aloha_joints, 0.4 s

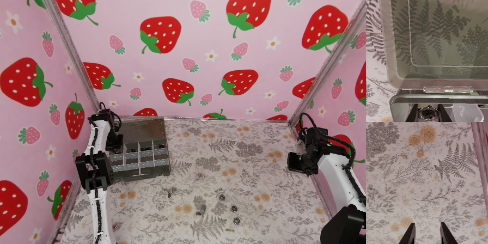R joints -13 94 81 -58 1 0, 357 -394 161, 31 -8 -95, -25 -97 0, 31. L joints 12 149 141 -80 -1 1, 492 415 45, 4 2 -100, 19 -98 -1, 24. Camera -55 53 890, 67 2 -75, 3 -100 0
[0.216, 2.603, 2.469, -1.405, -0.014, 0.024, 0.25, -0.232, 1.640, 1.414, -1.014, 0.009, 0.002, 0.33]

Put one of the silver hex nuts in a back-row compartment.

[0.216, 2.604, 2.473, -1.417, -0.017, 0.025, 0.00, -0.232, 1.640, 1.414, -1.014, 0.009, 0.002, 0.33]
